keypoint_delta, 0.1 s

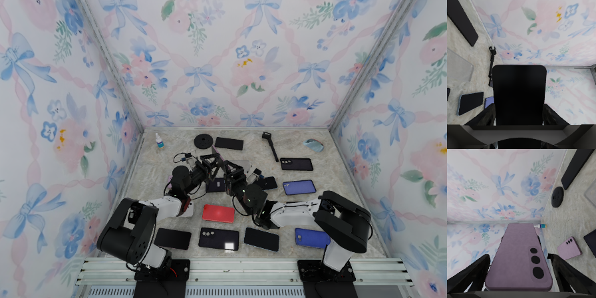R 11 676 436, -50 1 87, 0 100 -1, 91. L -26 675 480, 71 1 70, 0 -100 0, 68. Camera 885, 0 78 63, 100 0 0

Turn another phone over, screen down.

R500500500500505500500496500 L500500500500540500501459500
